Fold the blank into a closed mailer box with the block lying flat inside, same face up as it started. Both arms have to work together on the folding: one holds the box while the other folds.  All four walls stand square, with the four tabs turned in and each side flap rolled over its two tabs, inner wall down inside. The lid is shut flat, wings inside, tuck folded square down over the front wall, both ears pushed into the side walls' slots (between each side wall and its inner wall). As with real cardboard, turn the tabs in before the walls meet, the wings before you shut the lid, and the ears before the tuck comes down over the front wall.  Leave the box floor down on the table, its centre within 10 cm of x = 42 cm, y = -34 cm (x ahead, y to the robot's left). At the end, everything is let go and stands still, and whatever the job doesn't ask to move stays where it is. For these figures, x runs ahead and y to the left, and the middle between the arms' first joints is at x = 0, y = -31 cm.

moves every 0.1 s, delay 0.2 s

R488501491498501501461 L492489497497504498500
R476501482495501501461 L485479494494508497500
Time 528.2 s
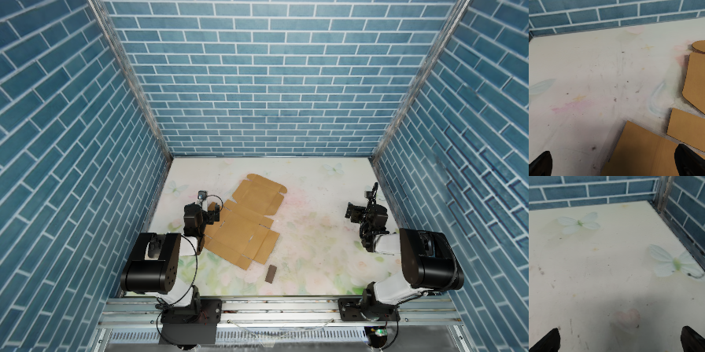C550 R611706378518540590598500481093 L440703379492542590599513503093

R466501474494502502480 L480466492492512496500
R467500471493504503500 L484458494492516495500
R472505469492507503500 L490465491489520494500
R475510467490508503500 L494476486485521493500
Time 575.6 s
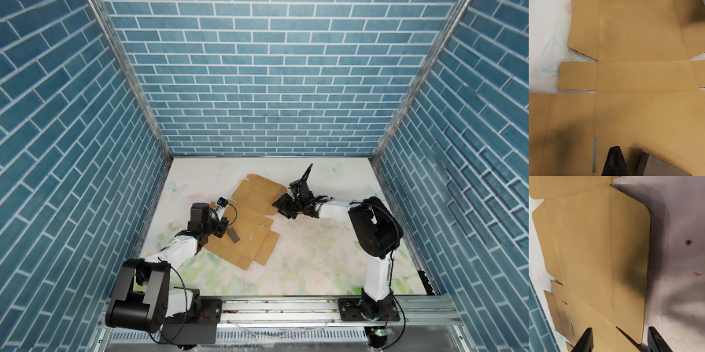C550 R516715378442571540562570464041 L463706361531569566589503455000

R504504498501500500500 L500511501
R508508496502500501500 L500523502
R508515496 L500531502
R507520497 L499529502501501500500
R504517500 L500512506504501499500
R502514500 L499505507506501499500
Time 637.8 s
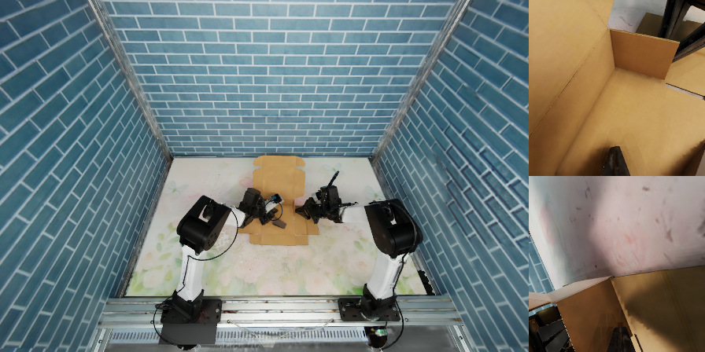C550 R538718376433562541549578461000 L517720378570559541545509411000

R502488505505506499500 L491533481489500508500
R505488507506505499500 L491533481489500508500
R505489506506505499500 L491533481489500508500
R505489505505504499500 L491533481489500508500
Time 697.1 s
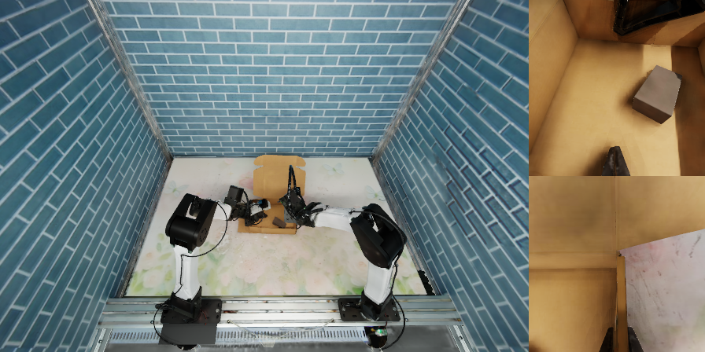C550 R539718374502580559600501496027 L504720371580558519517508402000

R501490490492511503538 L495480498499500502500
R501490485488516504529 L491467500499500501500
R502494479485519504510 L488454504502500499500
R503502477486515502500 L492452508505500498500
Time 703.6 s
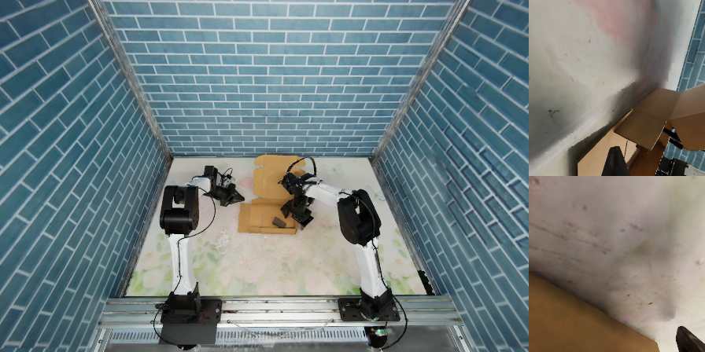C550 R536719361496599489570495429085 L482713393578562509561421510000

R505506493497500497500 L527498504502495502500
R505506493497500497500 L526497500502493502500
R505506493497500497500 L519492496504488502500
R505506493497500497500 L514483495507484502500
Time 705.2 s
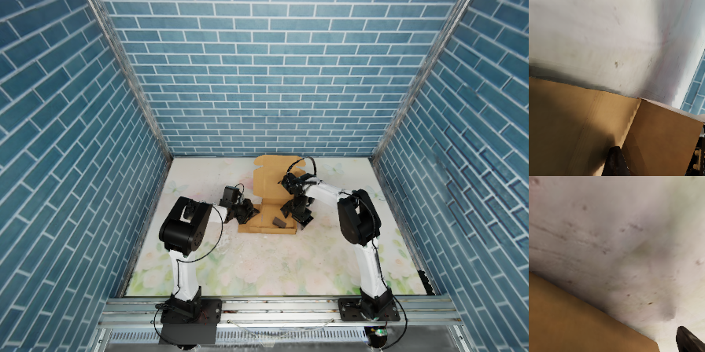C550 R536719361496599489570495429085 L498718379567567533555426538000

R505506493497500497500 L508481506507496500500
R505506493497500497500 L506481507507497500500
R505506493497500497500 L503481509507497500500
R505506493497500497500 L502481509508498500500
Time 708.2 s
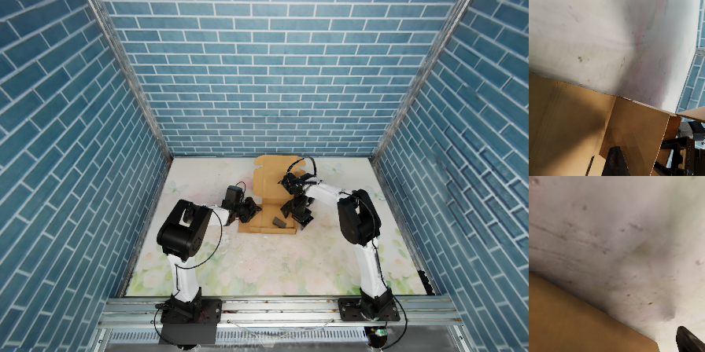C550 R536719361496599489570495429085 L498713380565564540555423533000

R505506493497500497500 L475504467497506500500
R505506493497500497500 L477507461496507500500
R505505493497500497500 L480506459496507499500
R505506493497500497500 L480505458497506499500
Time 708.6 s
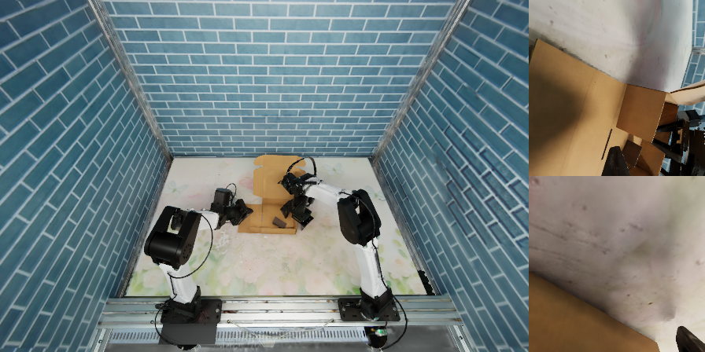C550 R536719361496599489570495429085 L489711373566564540556423532000

R505506493497500497500 L482507455497506499500
R505505493497500497500 L489507452497505499500
R505505493497500497500 L496508452497504499500
R505506493497500497500 L500508463496503499500
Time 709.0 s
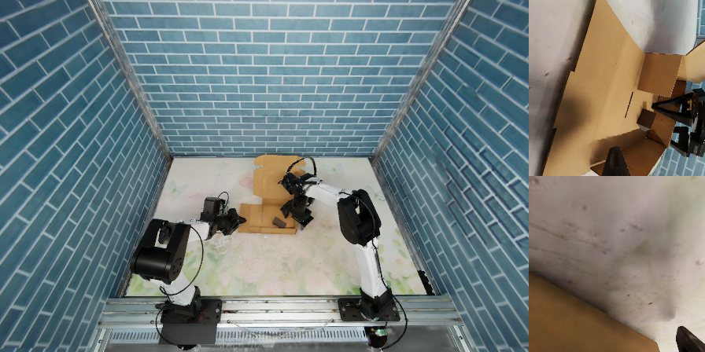C550 R536719361496599489570495429085 L482711361567564539557423529000

R505506493497500497500 L506506471497502498500
R505506493497500497500 L513505475498502498500
R505505493497500497500 L521506480497501499500
R505506493497500497500 L524505491
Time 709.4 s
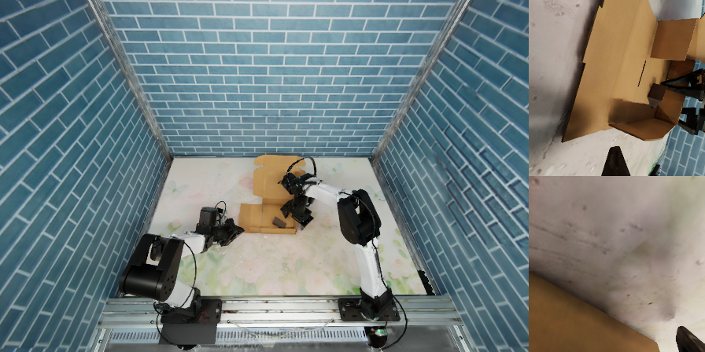C550 R536719361496599489570495429085 L483712350568564536557423528000

R505506493497500497500 L521503507498498499500
R505506493497500497500 L515504515498496499500
R505505493497500497500 L509505523497496500500
R505506493497500497500 L507502528498497500500
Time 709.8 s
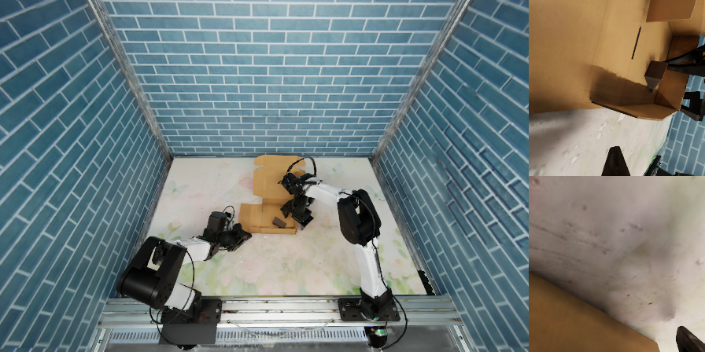C550 R536719361496599489570495429085 L491712348569564534558423527000

R505506493497500497500 L507501529
R505506493497500497500 L507504525
R505506493497500497500 L504507517497498500500
R505506493497500497500 L505508513497498500500
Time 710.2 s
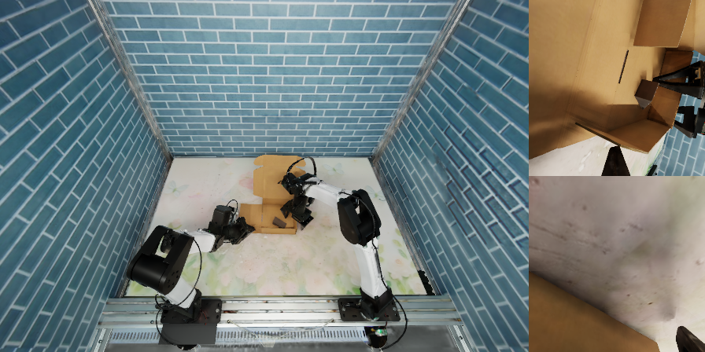C550 R536719361496599489570495429085 L494711356569563536557422527000

R505506493497500497500 L506507510497498500500
R505506493497500497500 L507506511497499500500
R505505493497500497500 L506505510
R505506493497500497500 L506506508
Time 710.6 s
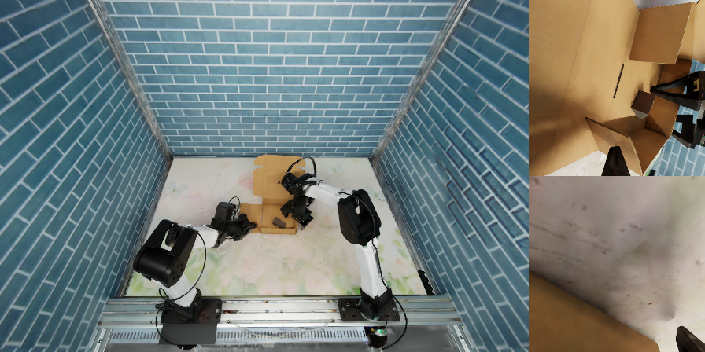C550 R536719361496599489570495429085 L495712359569563536557423528000

R505506493497500497500 L507508506497499501500
R505505493497500497500 L508508506497499501500
R505506493497500497500 L508508506497499501500
R505506493497500497500 L505507506497499500500
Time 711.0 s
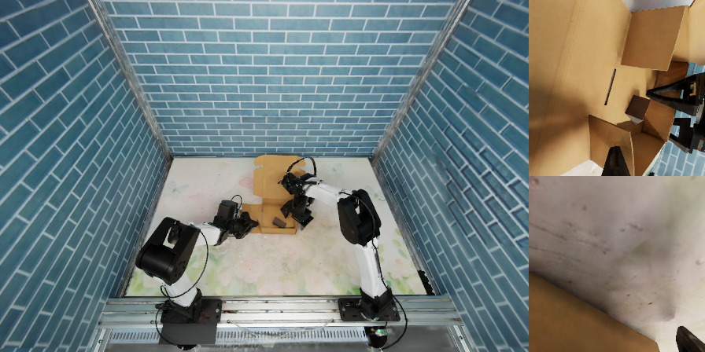C550 R536719361496599489570495429085 L497711360569563536557423528000

R505506493497500497500 L502508504497499500500
R505506493497500497500 L500508504497499500500
R505506493497500497500 L500507504497499500500
R505506493497500497500 L500507503497499500500
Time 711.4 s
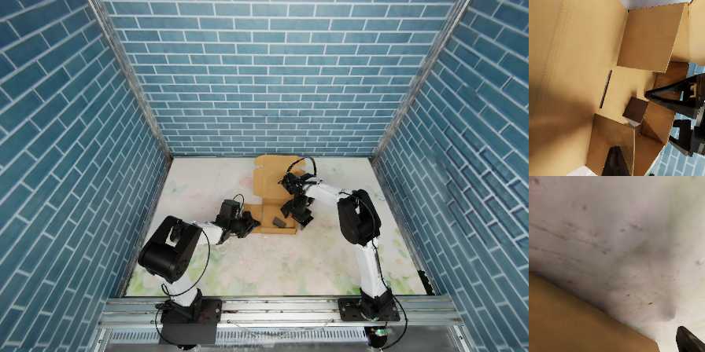C550 R536719361496599489570495429085 L498711361569563536557423528000

R505505493497500497500 L501507503497499500500
R505506493497500497500 L500507503497499500500
R505506493497500497500 L500507504
R505506493497500497500 L500507504
R505506493497500497500 L500507504
R505505493497500497500 L500507503
R505505493497500497500 L501507503
R505506493497500497500 L500506503
R505506493497500497500 L500505502
R505506493497500497500 L500505502
R505506493497500497500 L500505502
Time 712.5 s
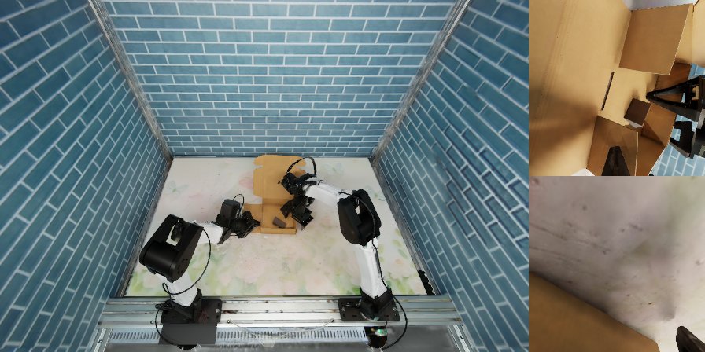C550 R536719361496599489570495429085 L499712361569564535557423529000

R505505493497500497500 L500505502
R505506493497500497500 L500505502
R505506493497500497500 L500505502
R505505493497500497500 L500505502
R505506493497500497500 L500504502
R505506493497500497500 L500502501
R505506493497500497500
R505505493497500497500
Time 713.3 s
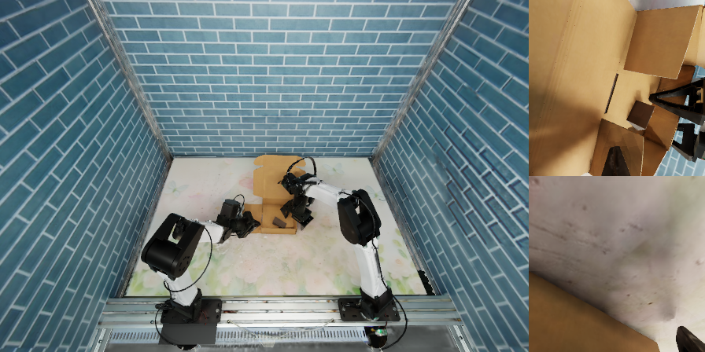C550 R536719361496599489570495429085 L499713362568564535557424530000

R505506493497500497500
R505506493497500497500 L501500500
R505505493497500497500 L503500500
R505506493497500497500 L503500500
R505506493497500497500 L503500500
R505506493497500497500 L502500500
R505505493497500497500 L502500500
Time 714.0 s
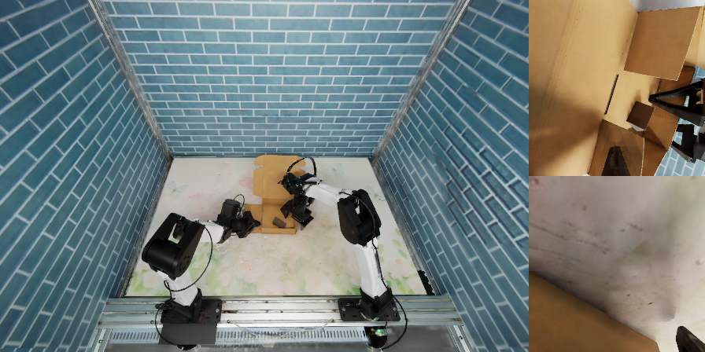C550 R536719361496599489570495429085 L499713362568564535557423531000

R505506493497500497500
R505505493497500497500
R505506493497500497500
R505506493497500497500
R505506493497500497500
R505505493497500497500
R505506493497500497500
R505505493497500497500
R505506493497500497500 L489497500
R505505493497500497500 L477494500
R505506493497500497500 L473493499499503504500
R505506493497500497500 L474491496498507508500
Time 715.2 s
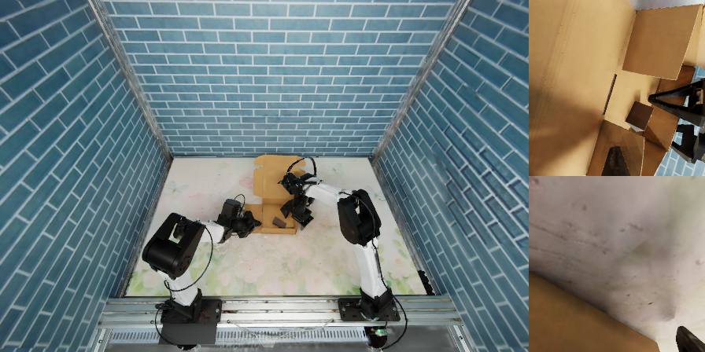C550 R536719361496599489570495429085 L498713362568564535557423531000

R505506493497500497500 L484489491497513513500
R505506493497500497500 L489490488496517516500
R505506493497500497500 L489495484493519519500
R505506493497500497500 L486500480491519522500
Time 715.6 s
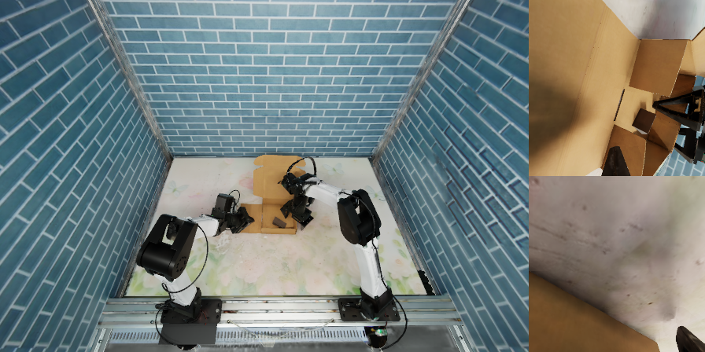C550 R536719361496599489570495429085 L492710366564571531565429527000

R505505493497500497500 L483504478490518524500
R505505493497500497500 L481509476489518525500
R505506493497500497500 L481514473487518526500
R505506493497500497500 L481513473487518526500
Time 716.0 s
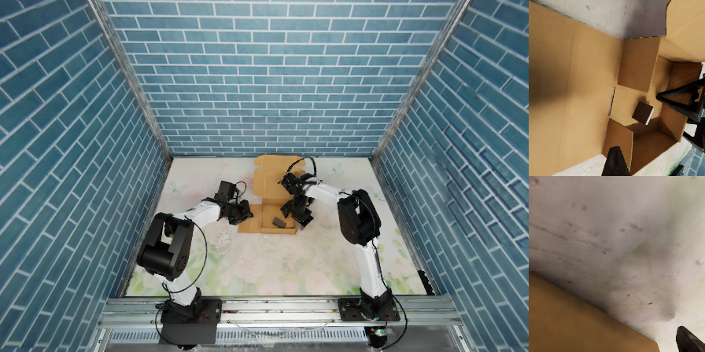C550 R536719361496599489570495429085 L491705366554582521581443515000

R505506493497500497500 L480510474487518526500
R505506493497500497500 L479507476488517526500
R505506493497500497500 L476510477488515523500
R505505493497500497500 L473514477489513520500
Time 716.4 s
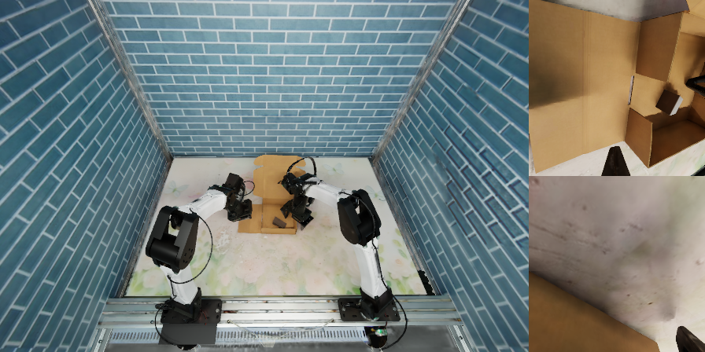C550 R536719361496599489570495429085 L489706365534594508594465502000

R505505493497500497500 L475514478490509515500
R505506493497500497500 L477513480492505510500
R505506493497500497500 L480510485494503506500
R505506493497500497500 L482510487495502504500
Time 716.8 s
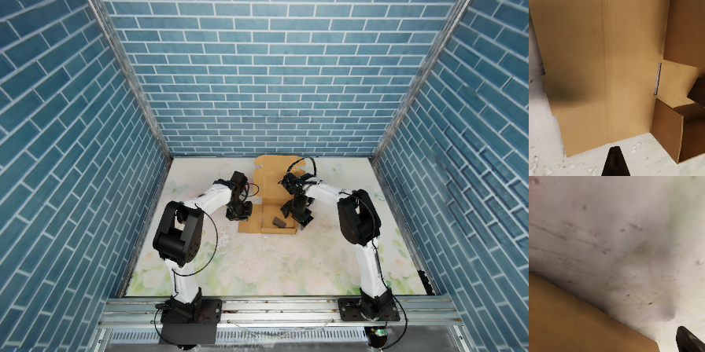C550 R536719361496599489570495429085 L485709362523597501597477496000

R505506493497500497500 L482512486494501504500
R505505493497500497500 L482514485494501503500
R505506493497500497500 L483514486494501503500
R505506493497500497500 L484514486494501503500
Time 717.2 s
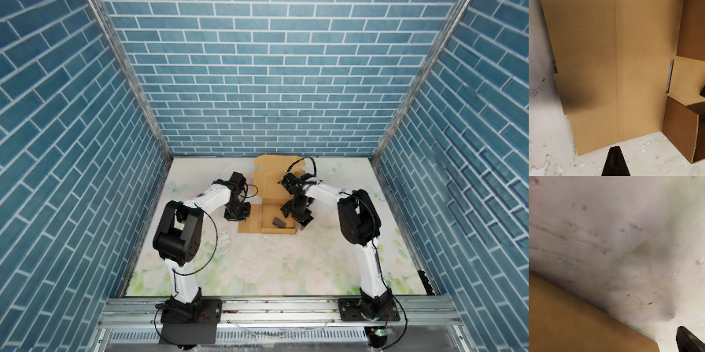C550 R536719361496599489570495429085 L483710362522598501597478494000

R505506493497500497500 L487512487494500502500
R505506493497500497500 L489511486494500502500
R505506493497500497500 L490510486494500502500
R505506493497500497500 L491509485494500502500
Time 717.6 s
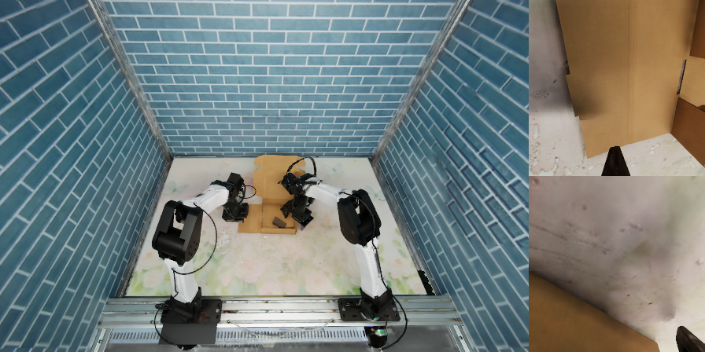C550 R536719361496599489570495429085 L481712362522598501597478494000

R505505493497500497500 L491509485494500502500
R505505493497500497500 L491509485494500502500
R505506493497500497500 L491509485494500502500
R505506493497500497500 L491508485494500502500
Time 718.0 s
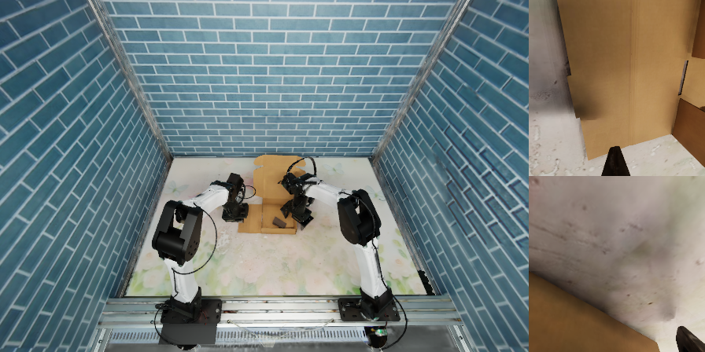C550 R536719361496599489570495429085 L481712362522598501597478494000

R505505493497500497500 L491508485494500502500
R505505493497500497500 L491508485494500502500
R505506493497500497500 L491508485494500502500
R505505493497500497500 L491508485494500502500
R505506493497500497500 L491508485494500502500
R505506493497500497500 L491507485494500503500
R505505493497500497500 L492505487494500502500
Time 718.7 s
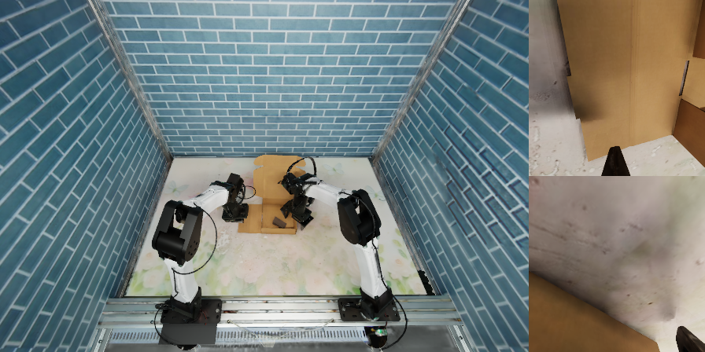C550 R536719361496599489570495429085 L480713361522598500597478494000

R505506493497500497500 L494502492496501502500
R505506493497500497500 L495502493497501501500
R505505493497500497500 L496502493497500501500
R505506493497500497500 L497502493497500501500
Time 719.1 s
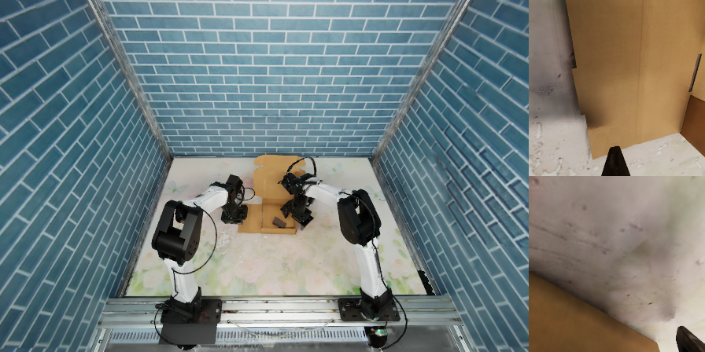C550 R536719361496599489570495429085 L480714361521598499598479494000

R505506493497500497500 L497502493497500501500
R505506493497500497500 L497502493497500501500
R505505493497500497500 L497502493497500501500
R505505493497500497500 L497502493497500501500
R505506493497500497500 L497502493497500501500
R505506493497500497500 L497502494497500501500
R505506493497500497500 L497501495
R505506493497500497500 L498501497
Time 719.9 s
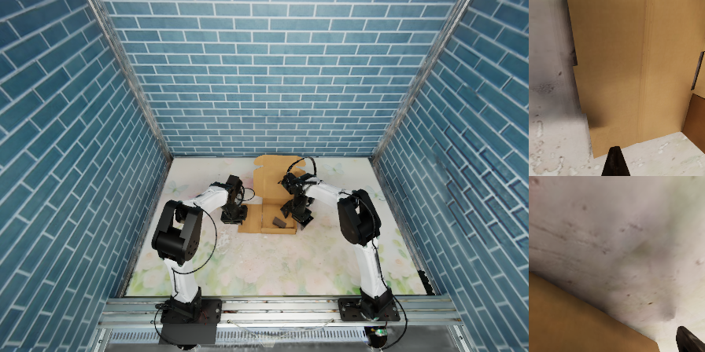C550 R536719361496599489570495429085 L479714360521598498598479494000

R505506493497500497500 L499501498
R505506493497500497500
R505506493497500497500
R505506493497500497500 L499500499499500500540
R505505493497500497500 L499500499499500500540
R505505493497500497500 L499500499499500500530
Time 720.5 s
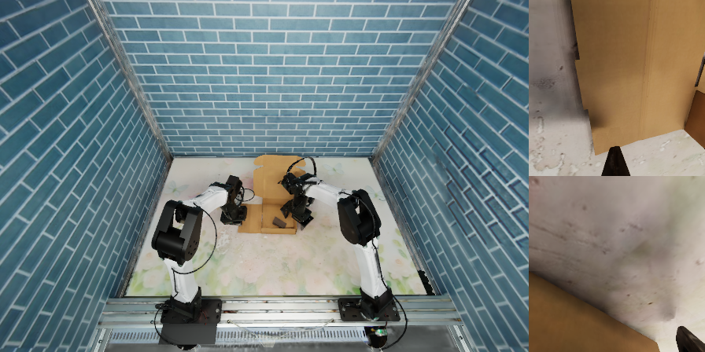C550 R536719361496599489570495429085 L479714359520598497598479495015

R505506493497500497500 L500500500500500500507
R505506493497500497500
R505506493497500497500
R505506493497500497500
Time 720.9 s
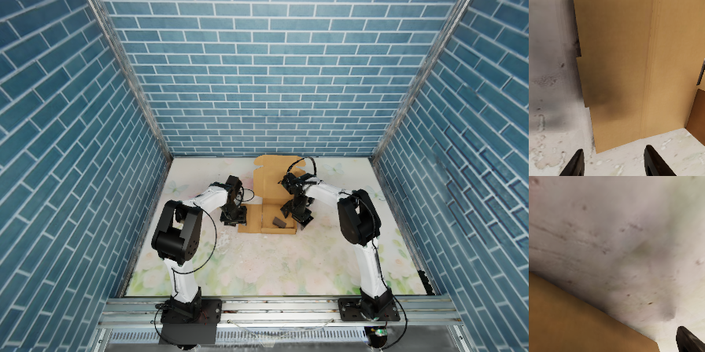C550 R536719361496599489570495429085 L479714359520598497598480495045

R505505493497500497500
R505506493497500497500 L500505500
R505506493497500497500 L500509500
R505505493497500497500 L500511500
R505506493497500497500 L501508502
R505506493497500497500 L502507504
R505505493497500497500 L502507505
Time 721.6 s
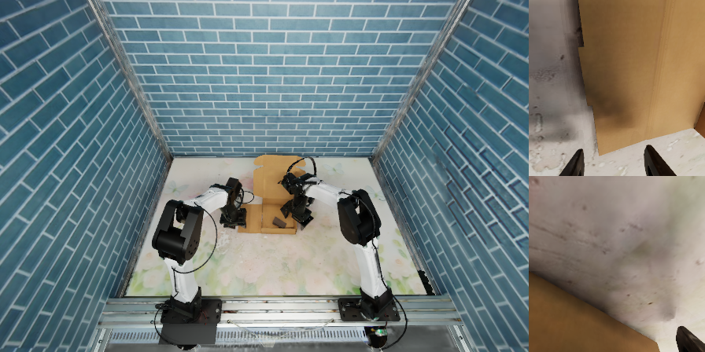C550 R536719361496599489570495429085 L478717357520598494598480495045

R505506493497500497500 L501509504
R505505493497500497500 L501509504
R505505493497500497500 L501506504
R505505493497500497500 L501504505
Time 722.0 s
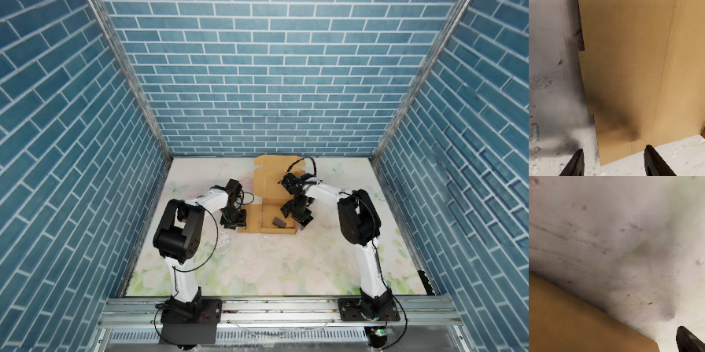C550 R536719361496599489570495429085 L478719357520598495598480495045

R505505493497500497500 L501504504
R505506493497500497500 L502504504
R505506493497500497500 L501504504
R505506493497500497500 L501504504
R505505493497500497500 L501504504
R505506493497500497500 L501504505
R505506493497500497500 L502502504
R505506493497500497500 L503501504
R505506493497500497500 L505500504
R505506493497500497500 L506499504
R505506493497500497500 L508499505
R505505493497500497500 L510500505
R505506493497500497500 L512500505
R505506493497500497500 L515500505
R505505493497500497500 L513500505
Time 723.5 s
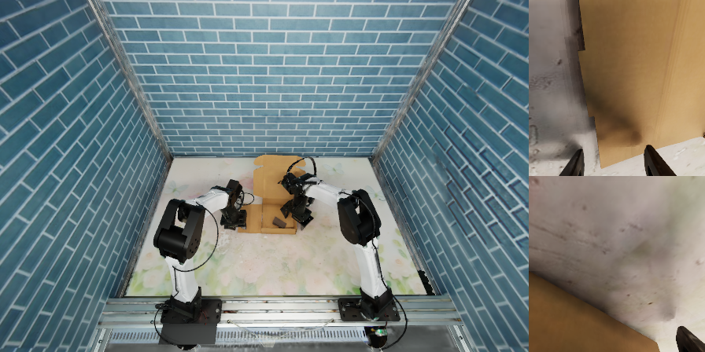C550 R536719361496599489570495429085 L479719357519598495598481495045

R505506493497500497500 L510500506
R505506493497500497500 L508500506
R505506493497500497500 L507500506
R505505493497500497500 L507500506
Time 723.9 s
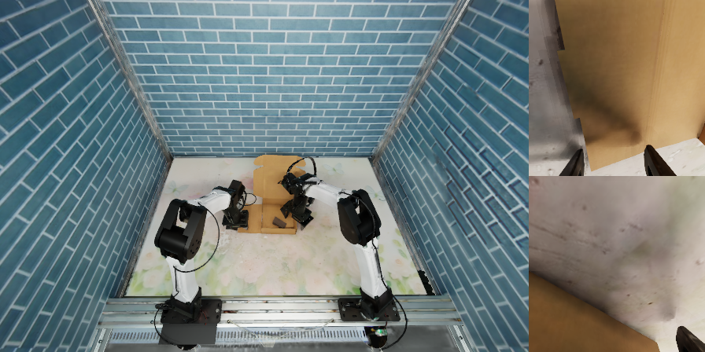C550 R536719361496599489570495429085 L480719357519598495598481495045

R505506493497500497500 L507500506
R505505493497500497500 L507500506
R505506493497500497500 L507500506
R505506493497500497500 L506500505
R505506493497500497500 L505500504
R505505493497500497500 L503500503
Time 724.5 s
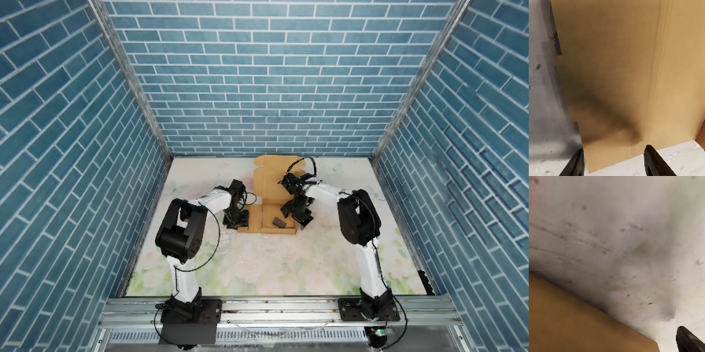C550 R536719361496599489570495429085 L481719358519598496598481495045

R505505493497500497500 L503500502
R505506493497500497500 L503498502
R505505493497500497500 L503495502
R505506493497500497500 L503493502
R505506493497500497500 L503490502
R505506493497500497500 L504488502
R505505493497500497500 L505485502
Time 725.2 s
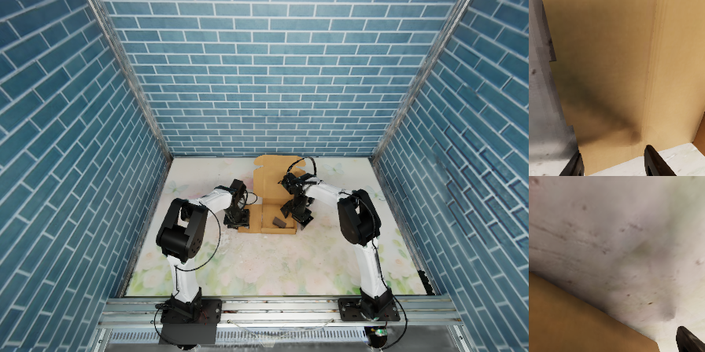C550 R536719361496599489570495429085 L482719358519598496598481495046

R505506493497500497500 L505483502
R505506493497500497500 L506480502
R505506493497500497500 L507478502
R505506493497500497500 L508476502
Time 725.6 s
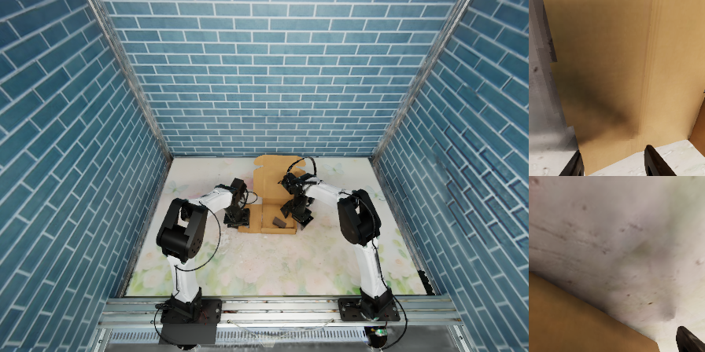C550 R536719361496599489570495429085 L482717358518598495598481496046

R505506493497500497500 L507479501
R505506493497500497500 L506481501502500498500
R505506493497500497500 L505484501502500497500
R505506493497500497500 L505484502503500497500
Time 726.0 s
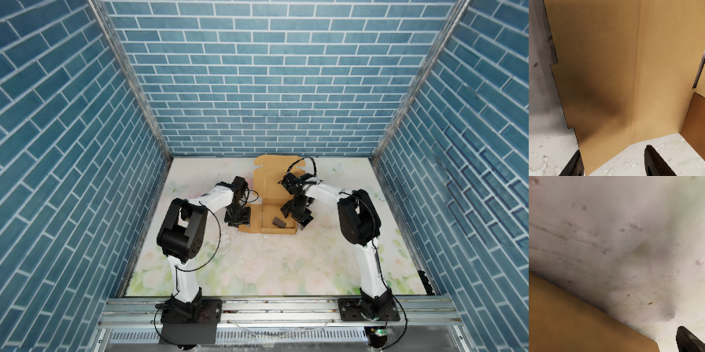C550 R536719361496599489570495429085 L482715358518598494598482496046

R505506493497500497500 L505485502503501497500
R505506493497500497500 L505485503503501497500
R505506493497500497500 L505485502503501497500
R505506493497500497500 L505485502503500497500
R505506493497500497500 L505485502503500497500
R505506493497500497500 L505485502503500497500
R505506493497500497500 L505485502503500497500
R505505493497500497500 L505485502503500497500
R505506493497500497500 L505485502503501497500
R505506493497500497500 L505486502503501497500
R505505493497500497500 L504488502503501497500
R505506493497500497500 L502490502502500498500
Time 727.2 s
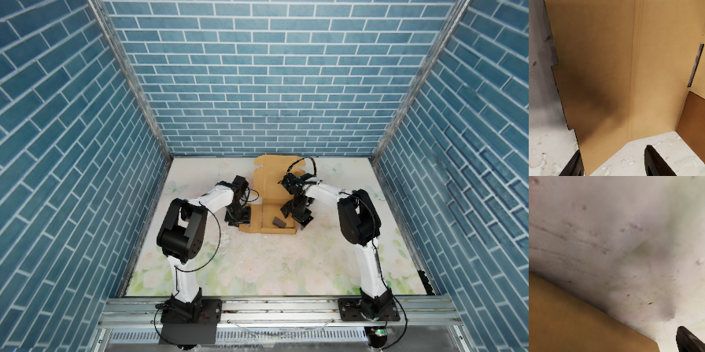C550 R536719361496599489570495429085 L483713359518598495598482496046

R505506493497500497500 L502492502
R505506493497500497500 L501492502
R505506493497500497500 L501492501
R505506493497500497500 L501492501
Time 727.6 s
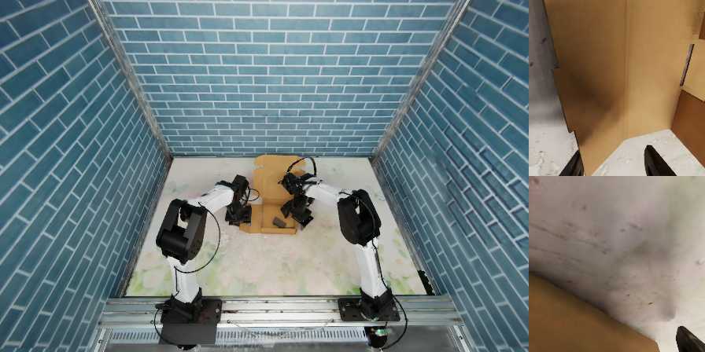C550 R536719361496599489570495429085 L484713359519598495598481495046

R505506493497500497500 L501492501
R505506493497500497500 L501492501
R505506493497500497500 L501492501
R505506493497500497500 L501492501
R505506493497500497500 L500493501
R505505493497500497500 L500495501
R505506493497500497500 L499498500
R505506493497500497500
R505506493497500497500
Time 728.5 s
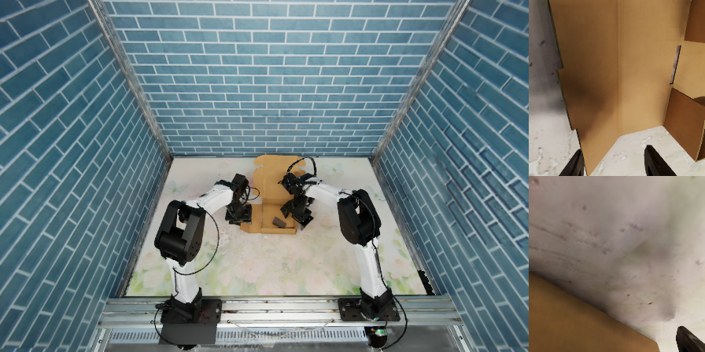C550 R536719361496599489570495429085 L484711359520598497598480495046

R505506493497500497500
R505505493497500497500 L500501500500501496460
R505506493497500497500 L502502500500502492460
R505506493497500497500 L501502500500502493476
R505506493497500497500 L499503498499502496500
